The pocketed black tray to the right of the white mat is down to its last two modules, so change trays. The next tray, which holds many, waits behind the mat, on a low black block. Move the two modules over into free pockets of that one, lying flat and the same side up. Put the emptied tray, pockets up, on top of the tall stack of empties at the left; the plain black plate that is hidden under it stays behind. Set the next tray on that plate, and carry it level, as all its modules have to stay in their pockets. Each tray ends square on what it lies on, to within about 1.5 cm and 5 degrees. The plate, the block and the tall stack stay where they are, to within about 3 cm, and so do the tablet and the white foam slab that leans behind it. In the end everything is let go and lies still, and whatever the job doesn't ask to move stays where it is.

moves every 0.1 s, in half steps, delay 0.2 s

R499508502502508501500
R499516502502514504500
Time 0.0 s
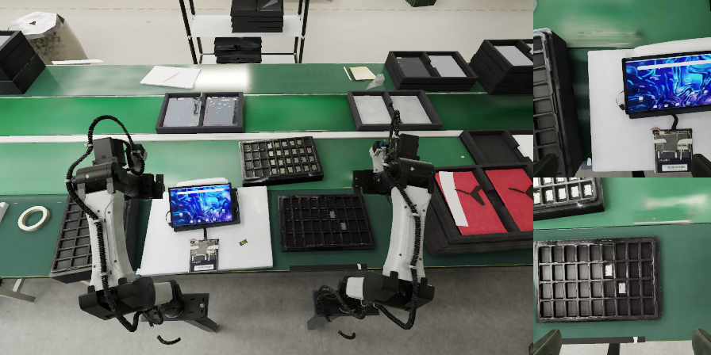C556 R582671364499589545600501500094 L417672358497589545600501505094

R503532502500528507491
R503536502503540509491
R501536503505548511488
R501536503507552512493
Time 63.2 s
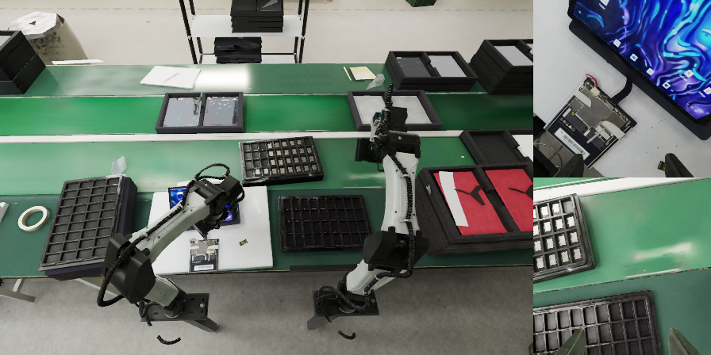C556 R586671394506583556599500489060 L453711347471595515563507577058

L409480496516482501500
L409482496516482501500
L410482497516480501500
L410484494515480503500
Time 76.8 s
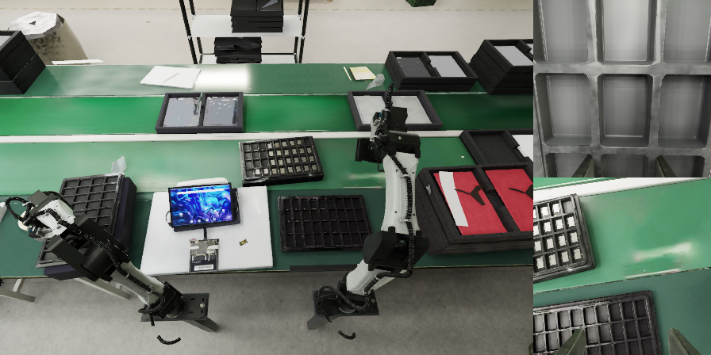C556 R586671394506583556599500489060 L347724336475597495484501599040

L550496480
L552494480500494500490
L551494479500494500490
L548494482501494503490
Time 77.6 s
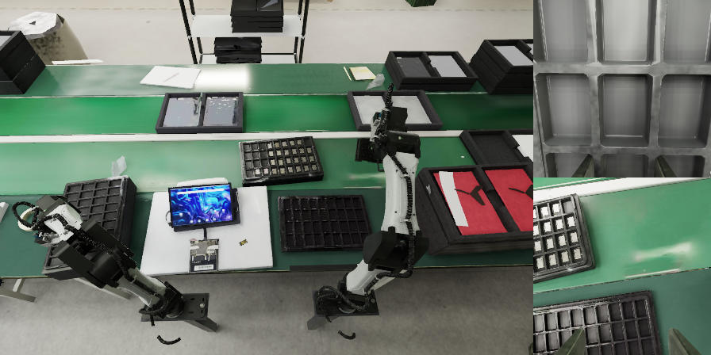C556 R586671394506583556599500489060 L355724331475597494480501598040

L532498488
L535500488501496503490
L535500488
L531500490500498500490
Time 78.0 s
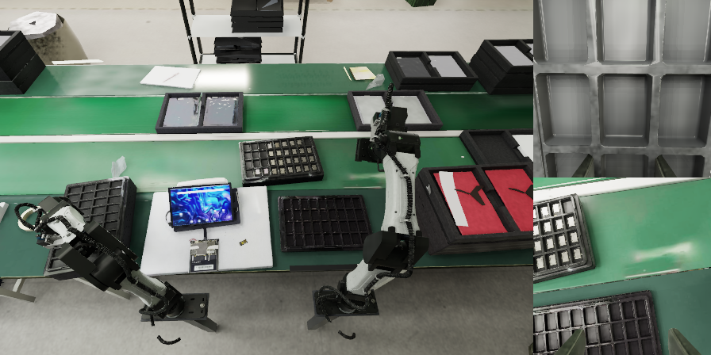C556 R586671394506583556599500489060 L356724330474596494480501598040

L528500490499500494490
L524500492
L524500492
L522500496
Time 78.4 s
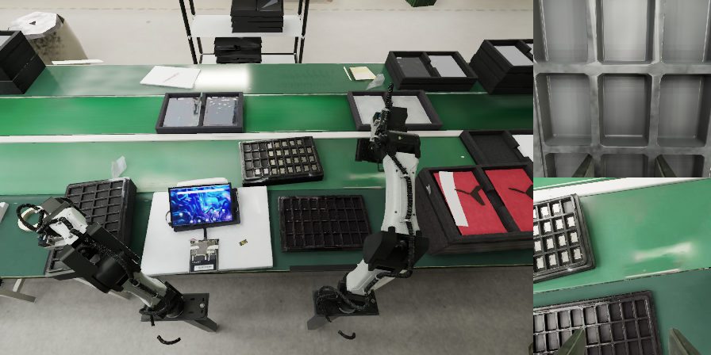C556 R586671394506583556599500489060 L357724330473596494479500598040

L524500497
L524500497
L524500497
L522500496
L522500496
L522500496
L521500495
L521500495
L522500496
L521500495
L521500495
L521500495
L521500495
L521500495
L521500495
L518500498
L513502499
L510502500
L507504500
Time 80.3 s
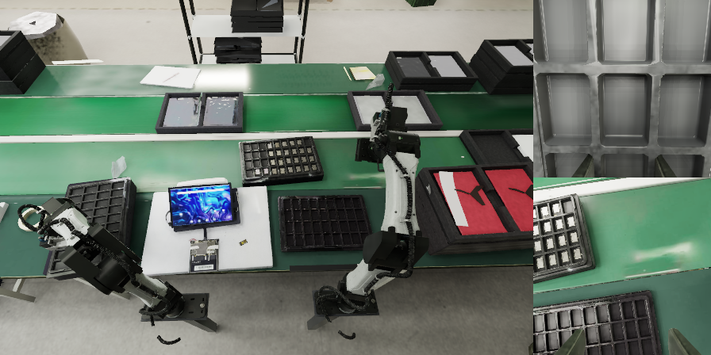C556 R586671394506583556599500489060 L359724329474596494479501598040

L507504500
L507504500
L506502499
L506502499499500497519
L504500501499500497519
L504496501501500498515
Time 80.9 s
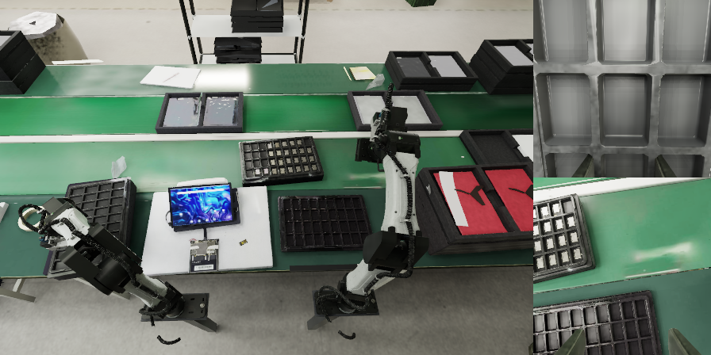C556 R586671394506583556599500489060 L359724329474596494479501598043

L501492503
L498476503
L497460505
L493438507504500505500
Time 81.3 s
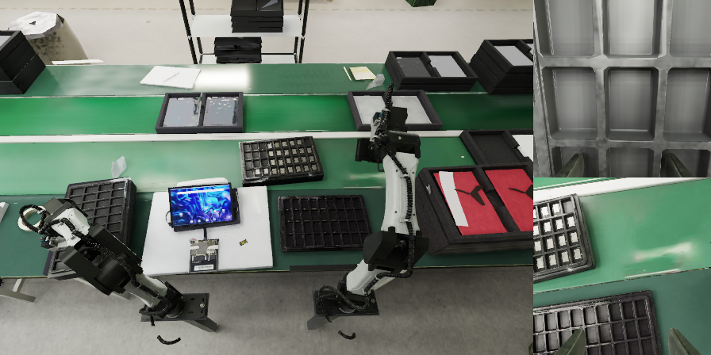C556 R586671394506583556599500489060 L361724328476597492479503598058

L488416511507500507500
L521406519507506507500
L558406525505514506500
L586436522502518501500
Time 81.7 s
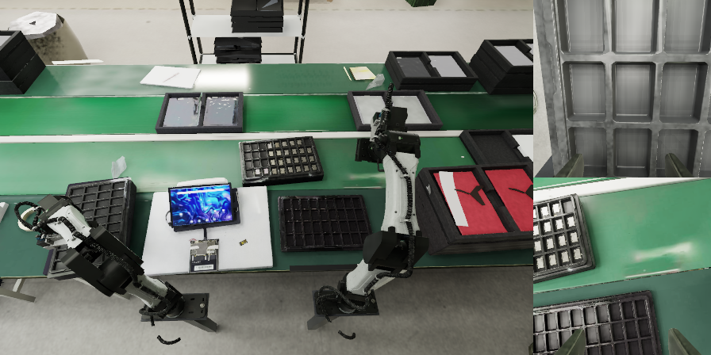C556 R586671394506583556599500489060 L361715328475597493480501598058

L589460512499518497500
L584484501496514495500
L562502494495508494500
L564506498496510495500
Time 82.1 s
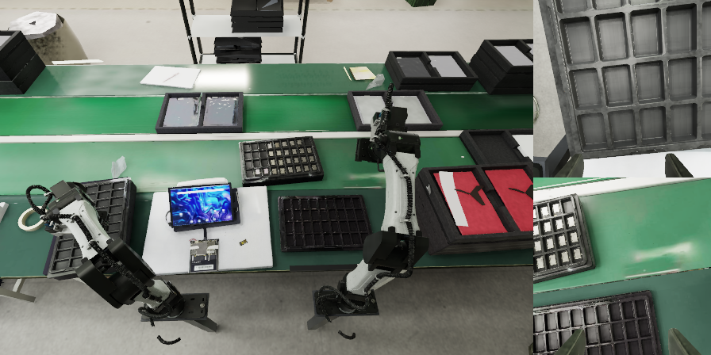C556 R586671394506583556599500489060 L376706332473596498493500600058

L567504505499514497500
L575500510501518498500
L580498511503518499500
L579500512503518499500
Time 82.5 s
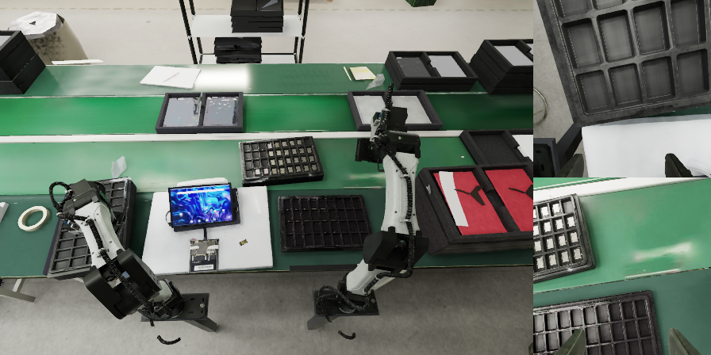C556 R586671394506583556599500489060 L388707333476597499503502600058

L575504510502516501500
L575504510502518501500
L577504511501518503500
L569502508502514504500
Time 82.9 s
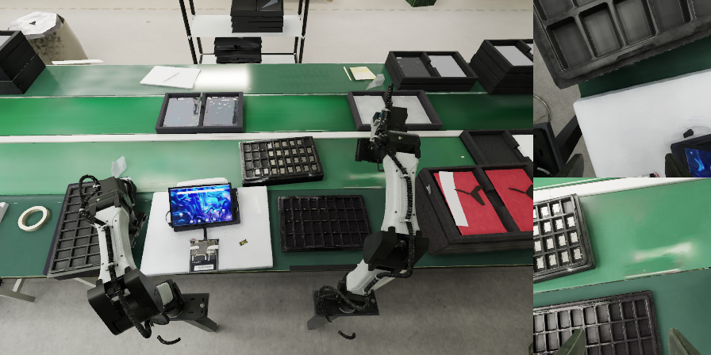C556 R586671394506583556599500489060 L402707335476597504518500598058

L568502510501514506500
L566500509503514507500
L563500511503514507500
L563500514501512506500
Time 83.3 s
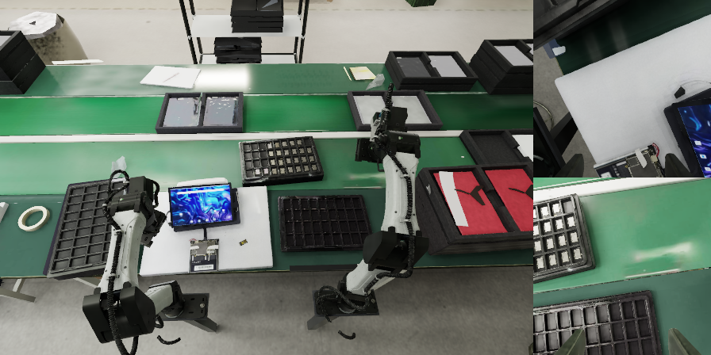C556 R586671394506583556599500489060 L417708337477597509533499594058

L564502517501512506500
L567502522501512506500
L567498529504512505500
L569492537507512504500
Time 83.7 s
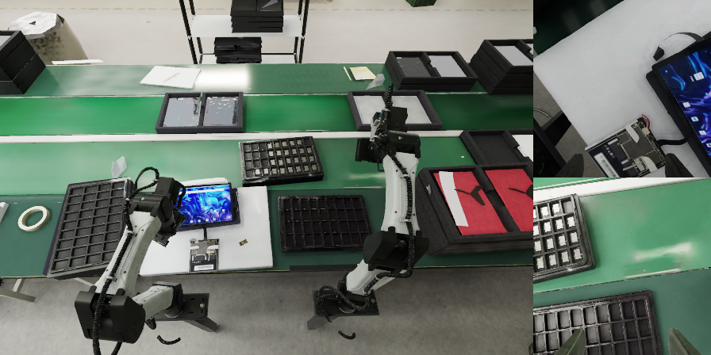C556 R586671394506583556599500489060 L430708339479597514546497589058

L571482546513512502500
L556478545516508501500
L558482547516508501500
L567486551516510501500
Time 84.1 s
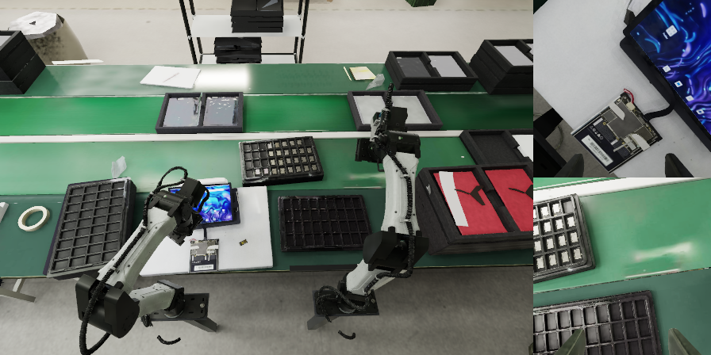C556 R586671394506583556599500489060 L442708340481597516556497583058

L584488557517514500500
L569488554518510498500
L572488554518510495500
L578488553518512495500
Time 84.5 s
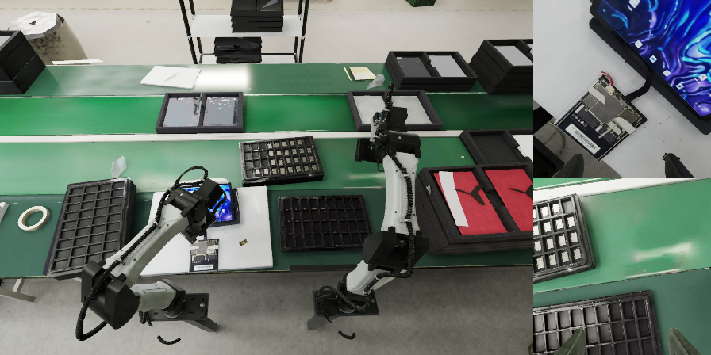C556 R586671394506583556599500489060 L451708342482596519563496577058

L594488554517516497500
L576490549515512496500
L576492549515512496500
L581492548514514497500
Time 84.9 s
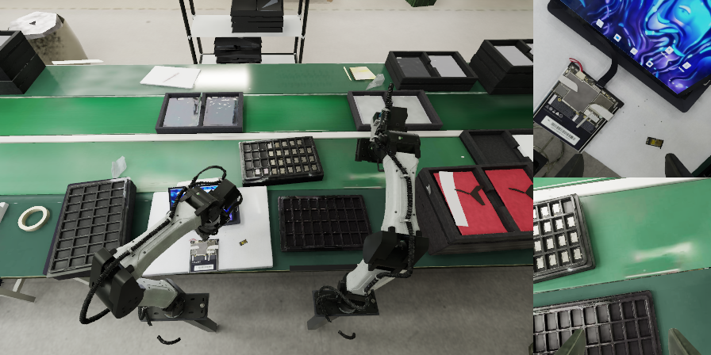C556 R586671394506583556599500489060 L464708345486596524572493569058

L598492548514518497500
L577494543514514497500
L574494543514514497500
L581492545514518497500
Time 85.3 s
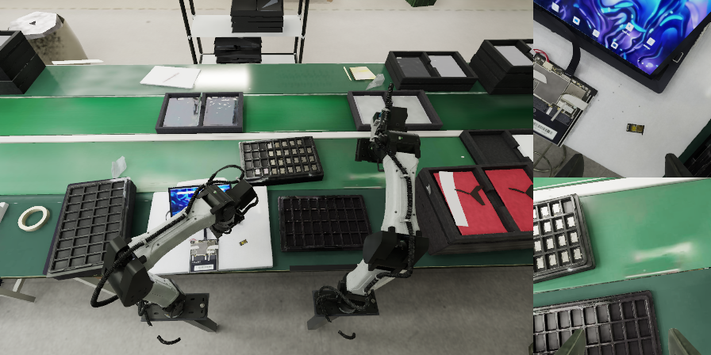C556 R586671394506583556599500489060 L474708347488596526578492563058

L600494549513524499500
L608500544513528499500
L608504544513528499500
L607504546514528497500
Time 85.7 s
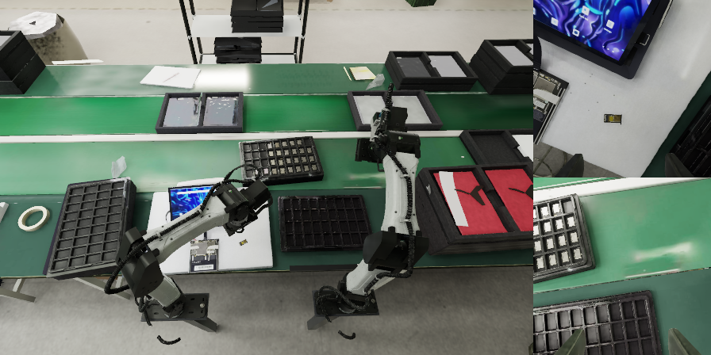C556 R586671394506583556599500489060 L487708349492596528584491553058

L608508547512528496500
L609510545512528496500
L611514544512528496500
L613520540511528495500
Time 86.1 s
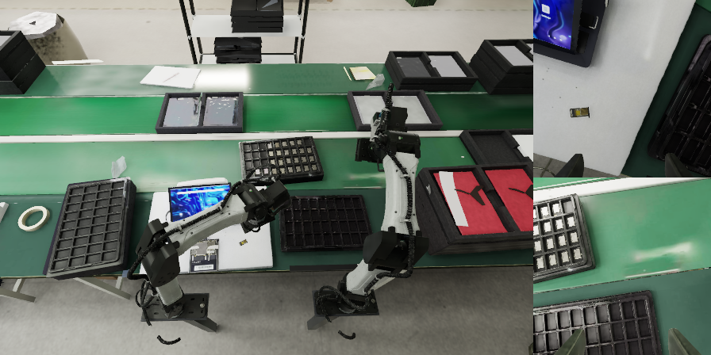C556 R586671394506583556599500489060 L500709352496595530591491541058

L613522540511528495500
L614526542509528494500
L614530539509528494500
L616532535507530493500
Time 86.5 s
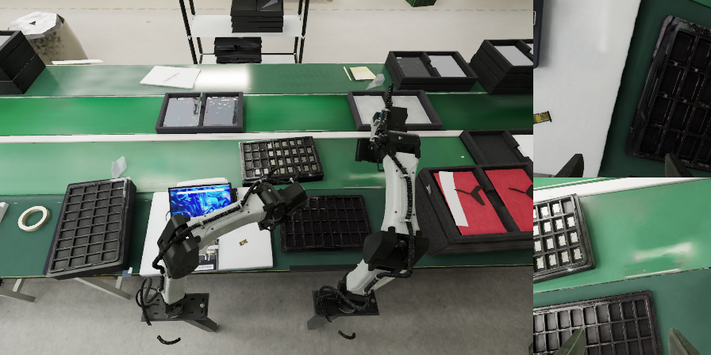C556 R586671394506583556599500489060 L514712355500595532595490528058

L616536533506530492500
L589528526506524492500
L585536524504524493500
L586542522501524496500
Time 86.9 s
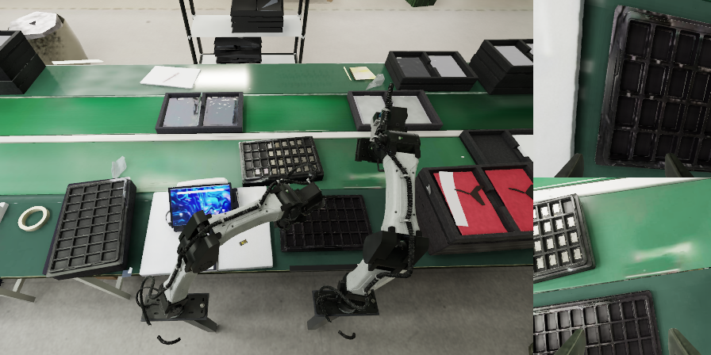C556 R586671394506583556599500489060 L527717357505594533598489516058

L597548525501524496500
L574562516497520501500
L548564508497514505500
L532558507497510505500
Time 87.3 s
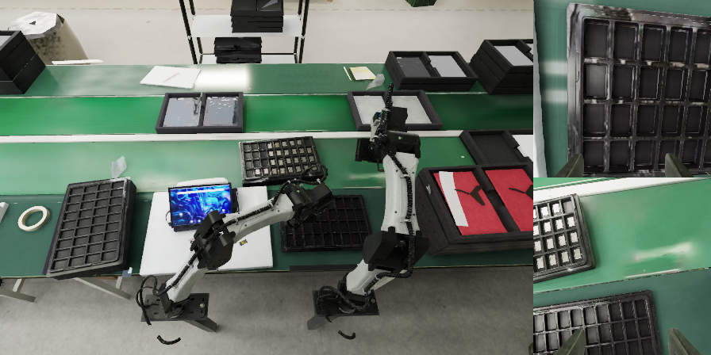C556 R586671394506583556599500489060 L537722359508594532599489507058

L528546509499508502500
L525540510497506501500
L523538509
L523540509497504501500
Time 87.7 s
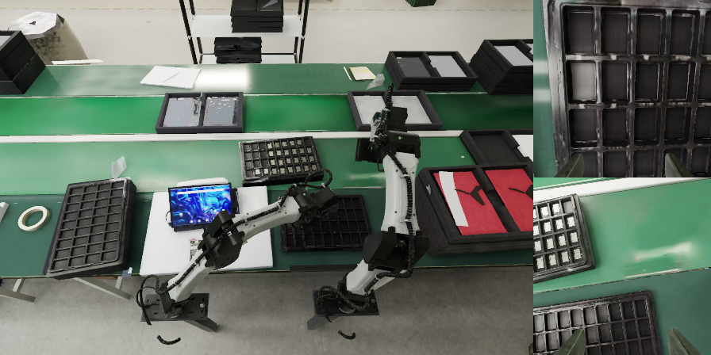C556 R586671394506583556599500489060 L538727359506595530600492504058

L517538511499502502500
L511536512499500502500
L505532513499498502500
L502532516501498503500
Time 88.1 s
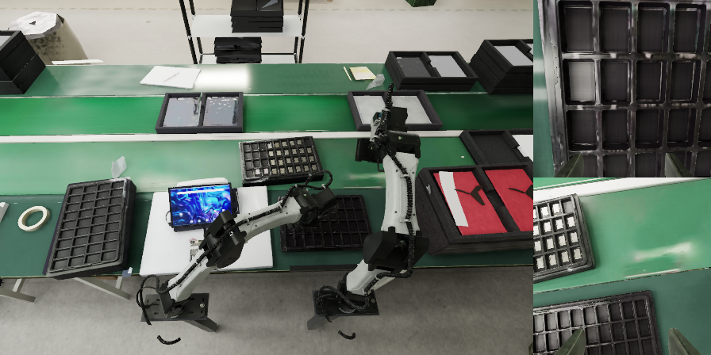C556 R586671394506583556599500489060 L538729359505596529600493504058

L504532515
L505532513
L505532513
L505532513
L505530513
L505530513
L504530512
L504526512
L504526512
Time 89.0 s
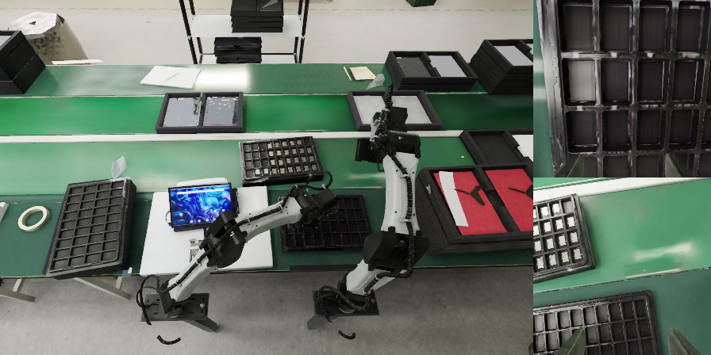C556 R586671394506583556599500489060 L538729359505596529600494504058

L504526512
L504526512
L504526512
L504526512
L505520511
L505506511
L507494512
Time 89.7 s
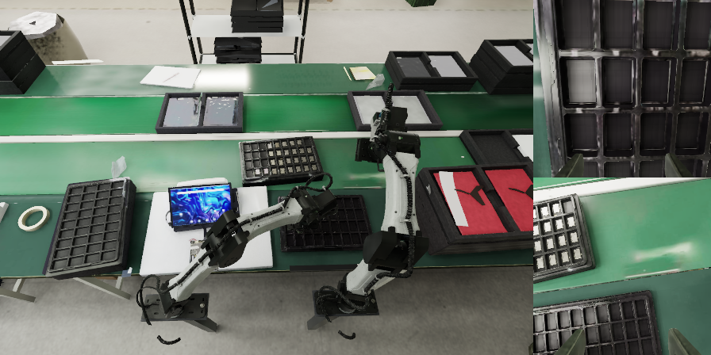C556 R586671394506583556599500489060 L538733358502596527600497504058

L507490512
L507490512
L507490512
L507490512
L507490512
L507490512
L507490512
L505490511
L505490511
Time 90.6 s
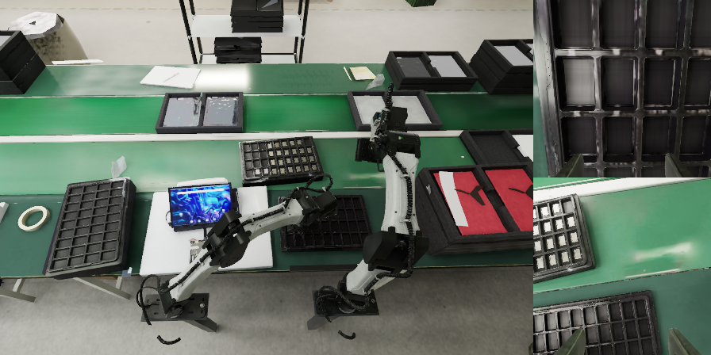C556 R586671394506583556599500489060 L538734359502596527600497504058

L504492508
L504492505
L504492505
L502492504
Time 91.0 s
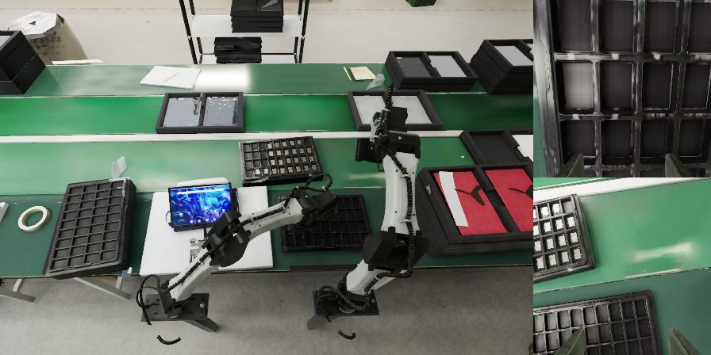C556 R586671394506583556599500489060 L538734359503596528600496505058

L503502507500502500500
L504512512501502503500
L500530510498502506500
L495544504495502511500
L491548496494502513500
L492540494495502511500
L492532494496502509500
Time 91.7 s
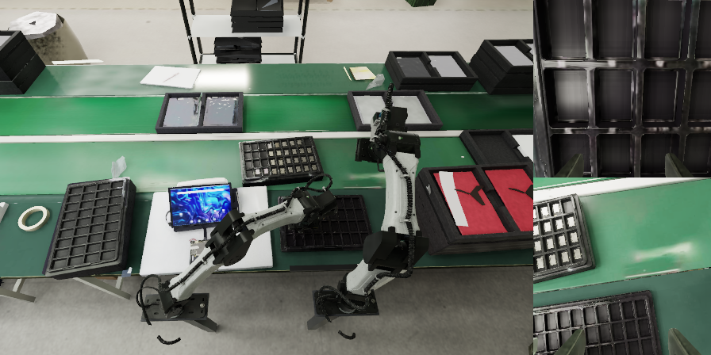C556 R586671394506583556599500489060 L538740361500596526600499505058

L493524496496502507500
L495520497497502505500
L491526496496502507500
L489530495494502508500
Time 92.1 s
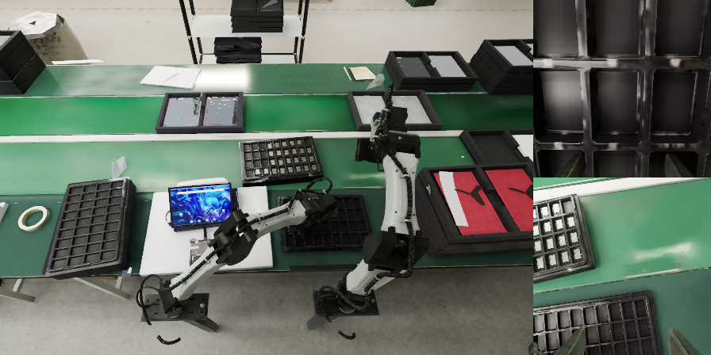C556 R586671394506583556599500489060 L538743360498597525600501504058

L487536494495502511500
L487536494495500511500
L486540493495500511500
L483544489492500512500
L482546488492500512482
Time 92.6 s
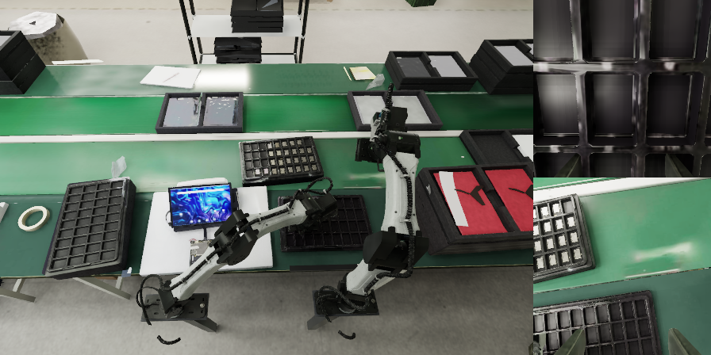C556 R586671394506583556599500489060 L539743361498597526600501504058

L481546489492500512482
L483546486492502512474
L487548484492502512483
L488548485492502509486
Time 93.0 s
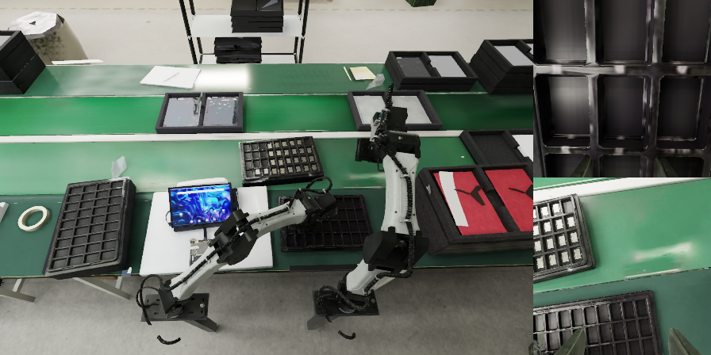C556 R586671394506583556599500489060 L537743361497597526600502505040

L490548483492502509486
L490548483492502509486
L488548485492502509490
L490548483492502509490
L490548483492502509490
L490548483492502509490
L488548485492502509490
L493524486494502505490
L498500489497502501490
L501486491499502497490
L503472492501502496490
L506442495505502489490
L509412497507502483490
L485382497508496481490
L459354496510490482490
L438336492508486484490
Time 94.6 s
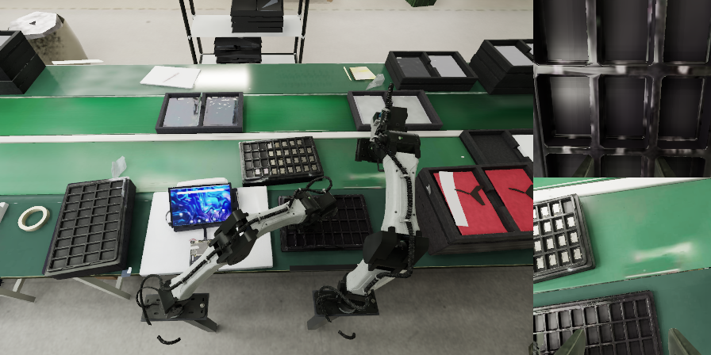C556 R586671394506583556599500489060 L537740361498596527600501505040

L427332489507484486490
L413346482506482492490
L402362474502482497490
L383380473502476501490
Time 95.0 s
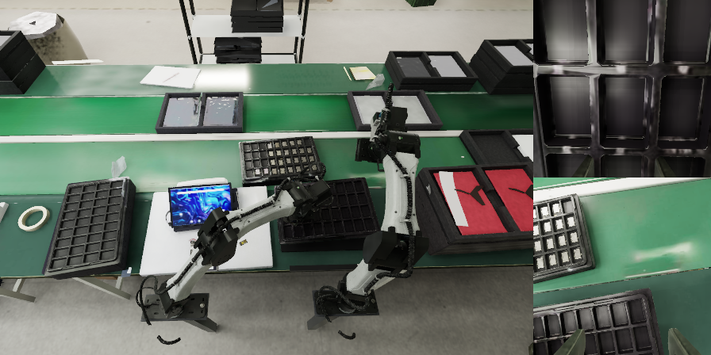C556 R586671394506583556599500489060 L531717363506595532599491510040

L370390474502472501490
L368414478499470502490
L374432479500470500490
L384448479500472500490
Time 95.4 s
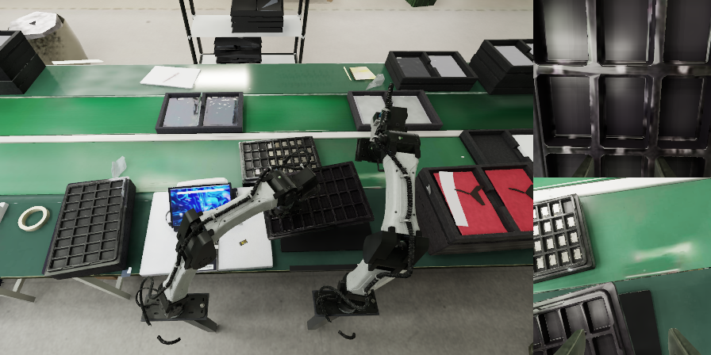C556 R586671394506583556599500489060 L516703362503594533597490521040

L388462480499472502490
L391468482500470500490
L393472483501470498490
L391474482501470498490
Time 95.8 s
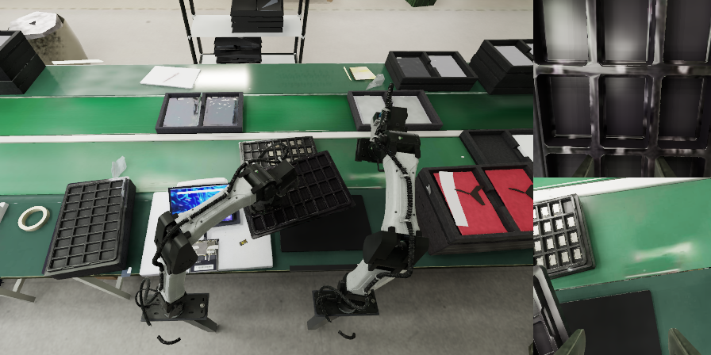C556 R586671394506583556599500489060 L500699362497595532594491534040

L393474483501470498490
L396474482501470498490
L395478480501470498490
L395482477500470500490
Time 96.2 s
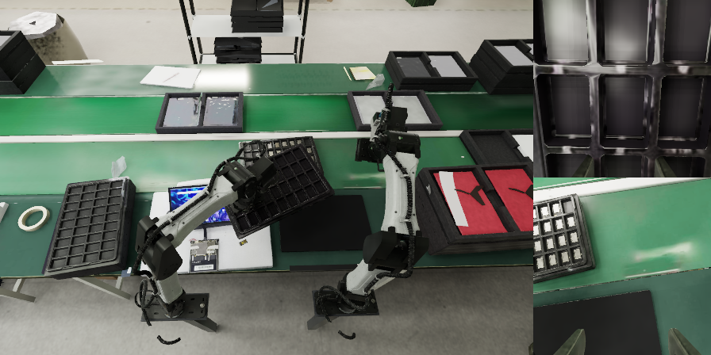C556 R586671394506583556599500489060 L485698362492595530588492548040

L395482472500472500490
L397482474498472499490
L398484469498472499490
L400486469497474501490
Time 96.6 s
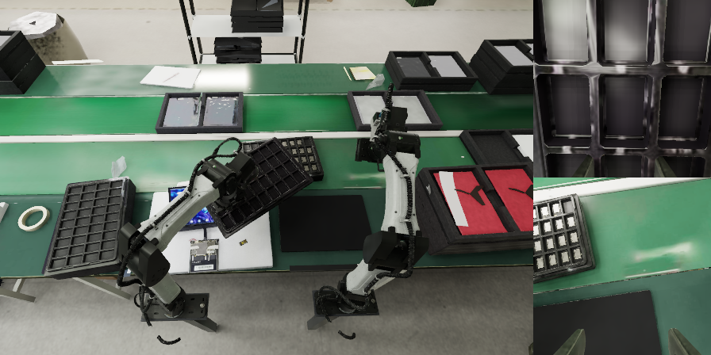C556 R586671394506583556599500489060 L470698362488595528579492560040

L402488462496478499490
L405490462496480499490
L409490460496482499490
L413490458494482498490
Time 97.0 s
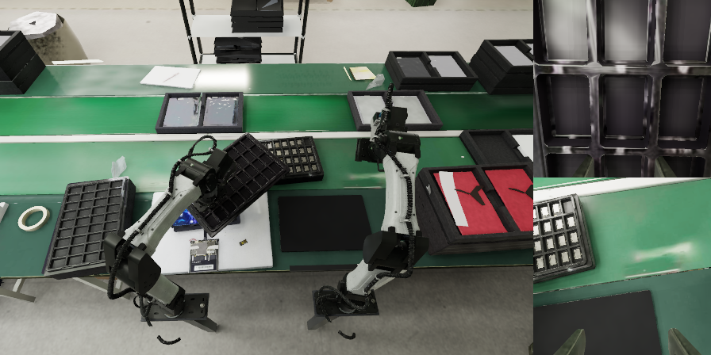C556 R586671394506583556599500489060 L454697362483595525569493572040

L414492456495482497490
L418494454493482496490
L420496450493482496490
L424494451495482494490
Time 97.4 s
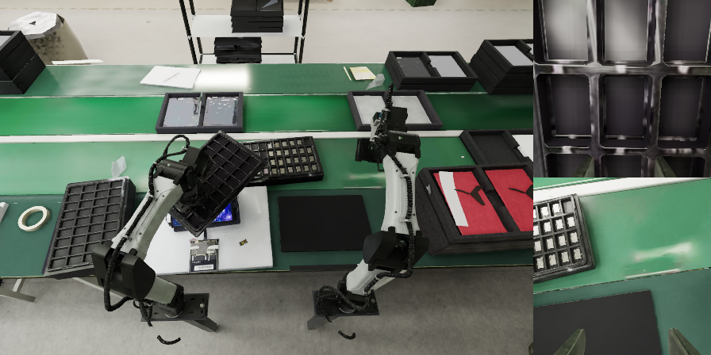C556 R586671394506583556599500489060 L438697360479595521558495581040

L429496452495482494490
L430496450496482492490
L432496451496482492490
L436496452496482492490
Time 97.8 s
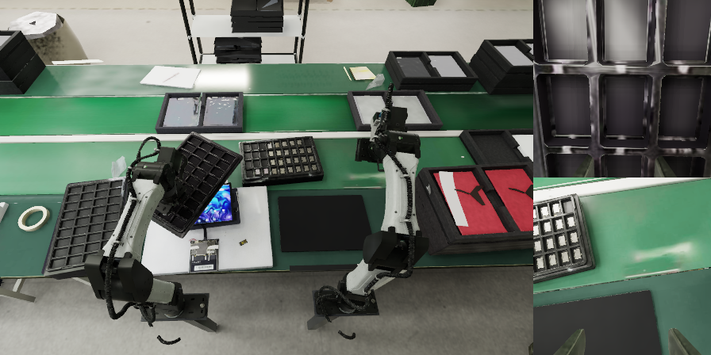C556 R586671394506583556599500489060 L424697357477596517545496589040

L437494454497484493490
L437494454497484493490
L438494456500484493490
L439492461502484494490
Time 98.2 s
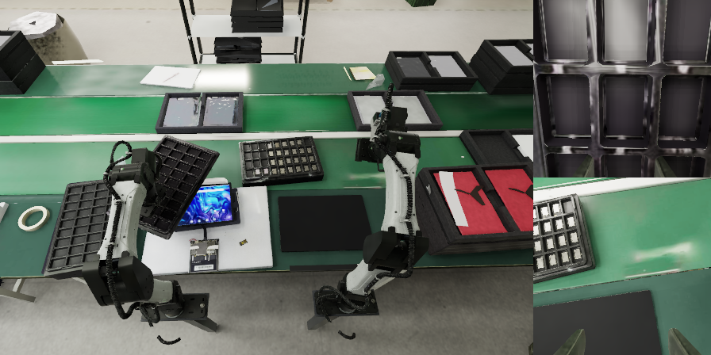C556 R586671394506583556599500489060 L409697353475596511532497595040

L439488468503484495490
L436486473505484496490
L460486485505490496490
L457486488505490496490
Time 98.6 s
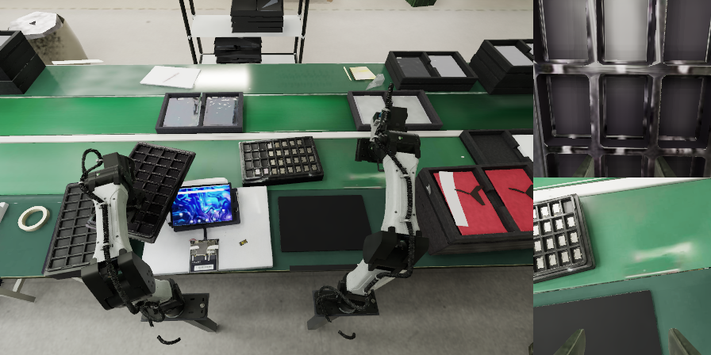C556 R586671394506583556599500489060 L396697347474596506518498598040

L450488488507490497490
L432488483506484499490
L452488489507488500490
L453488495507490500490
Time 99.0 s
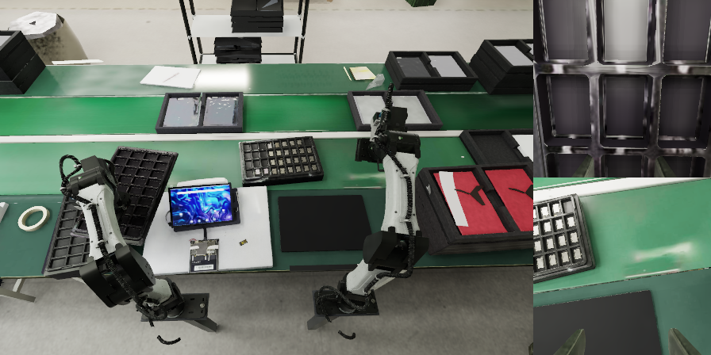C556 R586671394506583556599500489060 L385697343475597502508500600040

L445488492508488503490
L425488485508482503490
L448488491508488503490
L450498492509490504490
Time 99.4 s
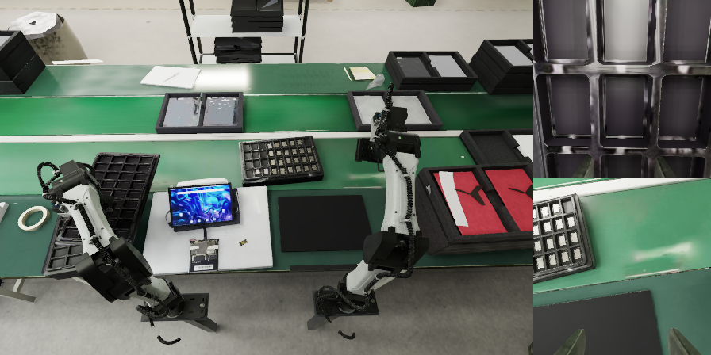C556 R586671394506583556599500489060 L376697339475597499498501600040

L447508488508490506490
L441512487508488506490
L447532486508488506490
L458542491510494507490
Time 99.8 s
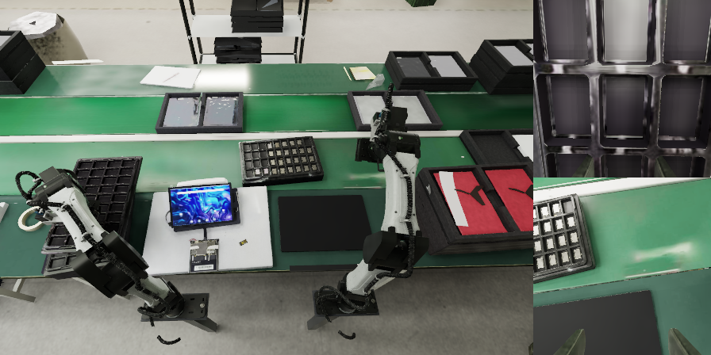C556 R586671394506583556599500489060 L368699336474597497490500600040

L466548489510496507490
L476534496508498506490
L476524503512500508490
L478520507512500508490
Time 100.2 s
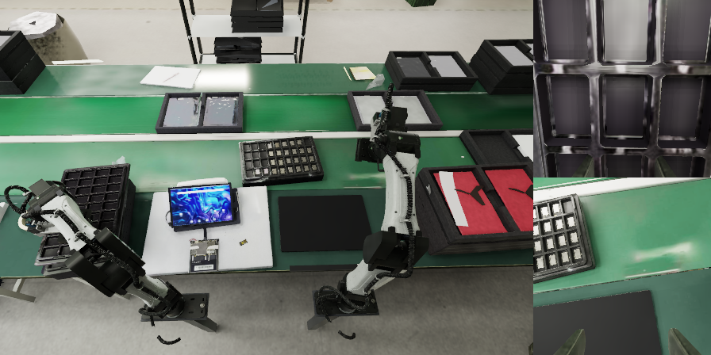C556 R586671394506583556599500489060 L361707331473596495483500599040

L482524502510500507490
L486520503510500507490
L489516505511502505490
L491514506511502505490
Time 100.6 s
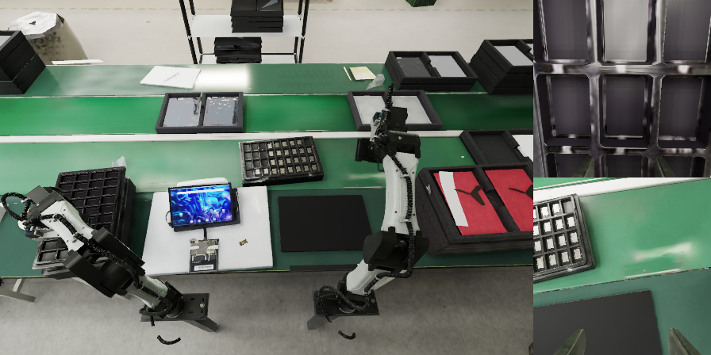C556 R586671394506583556599500489060 L357710330470595497482498598040

L493510507511500505490
L494510508509502504490
L501504506507500504490
L505500503503500502490
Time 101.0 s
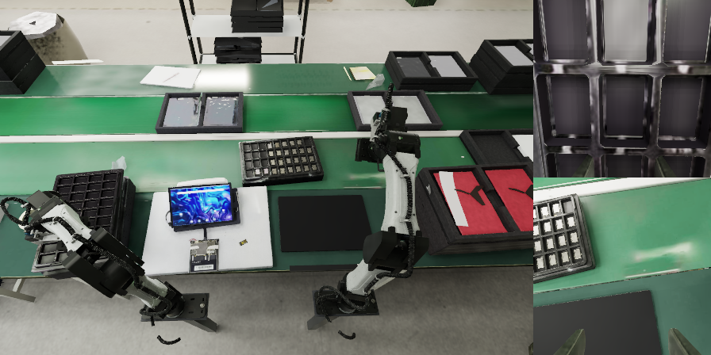C556 R586671394506583556599500489060 L355713330469595497481496598040

L508498503
L508498503
L508498503
L508498503
L508498503
L508498503
L508498503
L505494503
